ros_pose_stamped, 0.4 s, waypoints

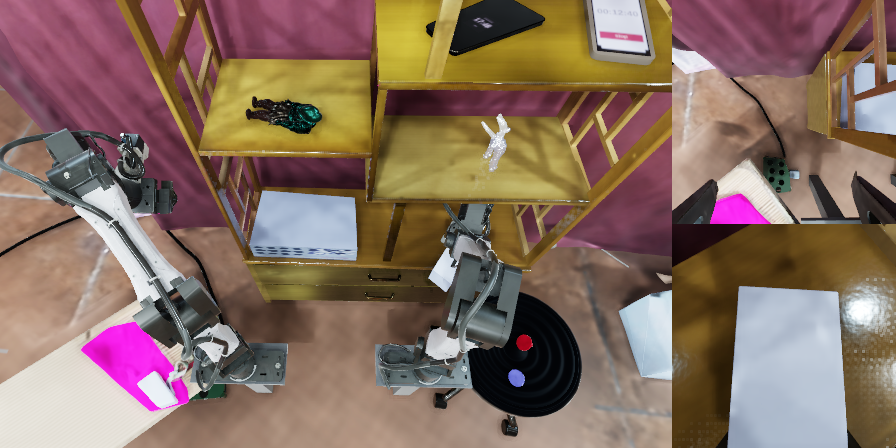R 331 -352 37, 47 -33 -82, -57 -82 0, 50. L 275 381 311, 49 -1 -87, -1 -100 0, 92. Camera -163 -16 983, 49 1 -87, 2 -100 -1
right_pose: {position: {x: 0.3307, y: -0.3515, z: 0.0370}, orientation: {x: 0.911, y: -0.282, z: 0.286, w: 0.091}}
right_gripper: {position: 0.0504}
left_pose: {position: {x: 0.2747, y: 0.3806, z: 0.3114}, orientation: {x: 0.967, y: -0.004, z: 0.255, w: 0.002}}
left_gripper: {position: 0.0918}

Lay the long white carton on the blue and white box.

right_pose: {position: {x: 0.3291, y: -0.3499, z: 0.0429}, orientation: {x: 0.912, y: -0.278, z: 0.287, w: 0.095}}
right_gripper: {position: 0.0464}
left_pose: {position: {x: 0.2748, y: 0.3806, z: 0.3117}, orientation: {x: 0.967, y: -0.004, z: 0.256, w: 0.002}}
